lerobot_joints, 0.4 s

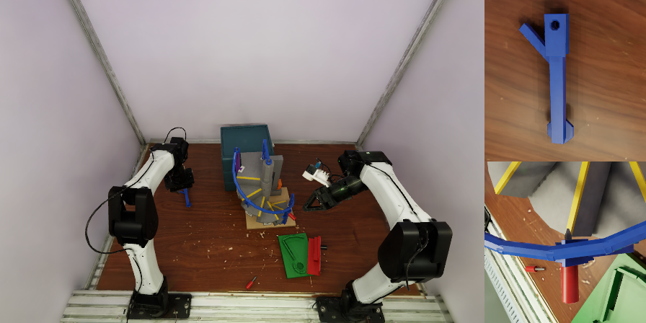R joints 0 93 84 -90 -46 -36, 259 -176 210, -12 72 -69, 50 -55 -66, 34. L joints -5 113 95 -68 -1 -22, 387 281 100, 7 1 -100, 32 -95 1, 35. Camera -110 35 874, 64 1 -77, 2 -100 0
{"right_j1.pos": 0.1, "right_j2.pos": 92.8, "right_j3.pos": 83.9, "right_j4.pos": -89.6, "right_j5.pos": -46.0, "right_j6.pos": -35.9, "right_grip.pos": 35, "left_j1.pos": -5.2, "left_j2.pos": 112.6, "left_j3.pos": 95.5, "left_j4.pos": -68.3, "left_j5.pos": -1.3, "left_j6.pos": -22.1, "left_grip.pos": 36}

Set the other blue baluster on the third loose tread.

{"right_j1.pos": 0.1, "right_j2.pos": 92.8, "right_j3.pos": 83.9, "right_j4.pos": -89.6, "right_j5.pos": -46.0, "right_j6.pos": -35.9, "right_grip.pos": 35, "left_j1.pos": -3.1, "left_j2.pos": 119.3, "left_j3.pos": 96.3, "left_j4.pos": -63.7, "left_j5.pos": 0.3, "left_j6.pos": -20.7, "left_grip.pos": 36}
